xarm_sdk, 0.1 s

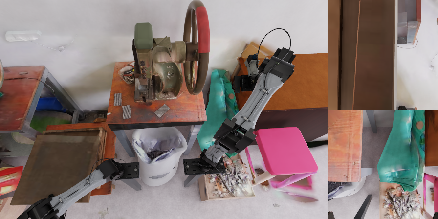R 268 -382 314, 47 0 -88, -1 -100 -1, 92. L -90 585 -101, 83 52 -19, 21 2 98, 33. Camera -175 2 919, 50 -3 -87, -6 -100 0
right.set_servo_cartesian([268.0, -382.1, 313.8, -179.5, -28.3, -1.1])
right.set_gripper_position(850)
left.set_servo_cartesian([-90.0, 585.0, -101.4, 100.9, -5.3, 120.9])
left.set_gripper_position(300)

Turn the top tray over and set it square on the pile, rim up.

right.set_servo_cartesian([268.0, -382.0, 314.0, -179.5, -28.4, -1.1])
left.set_servo_cartesian([-83.6, 592.8, -47.9, 102.7, -7.4, 119.1])
left.set_gripper_position(0)
